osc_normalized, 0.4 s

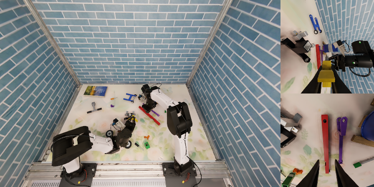R 380 -135 67, 4 2 -100, 68 -73 1, 38. L 290 -14 106, 94 -28 -19, 11 -27 96, 20. Camera -53 -58 801, 64 -1 -77, -1 -100 1

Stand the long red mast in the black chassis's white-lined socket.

[0.008, 0.001, -0.005, 0.002, 0.000, -0.004, 0.16, -0.002, 0.001, 0.004, -0.001, -0.001, 0.004, 1.00]
